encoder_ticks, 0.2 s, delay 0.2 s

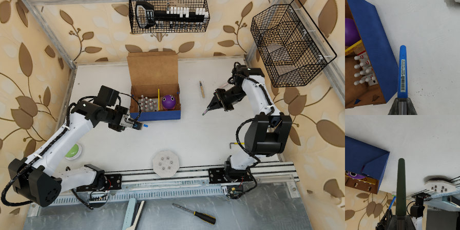R joints -5 91 79 -82 -39 63, 270 -223 179, -1 63 -78, -94 -27 -21, 10. L joints -26 70 60 -55 16 88, 231 141 164, 23 -42 -88, -83 38 -40, 9. Camera -141 -33 889, 48 -2 -88, -6 -100 -1
1992,3084,2947,1110,1609,2768,10,1756,2841,2727,1418,2235,3055,9

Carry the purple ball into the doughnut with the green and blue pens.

2044,2976,2850,1221,1860,2830,0,1868,2817,2541,1523,2480,3000,0
